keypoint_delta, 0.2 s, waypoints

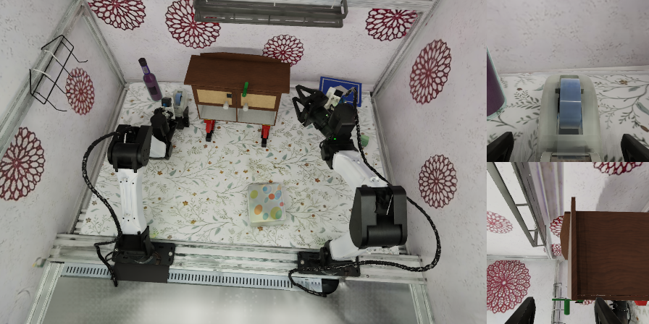R 181 645 576, -56 -1 83, 0 100 1, 50. L -274 903 725, 13 16 98, 99 0 -13, 91. Camera 935, 1 89 46, 100 -1 0

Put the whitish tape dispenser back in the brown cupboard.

R500500500500504500500495500 L500507505504494500495494501
